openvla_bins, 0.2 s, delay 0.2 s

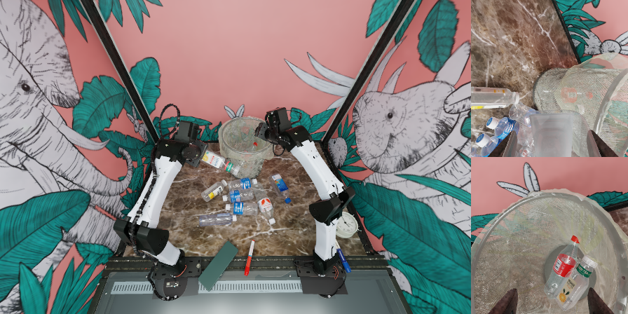R 127 -112 803, -23 -20 95, 90 33 29, 60. L -149 -17 757, 13 2 99, 45 -89 -5, 60. Camera 890, 0 -63 -78

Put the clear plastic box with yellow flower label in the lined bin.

132 133 123 124 125 124 171 135 112 124 140 131 133 157
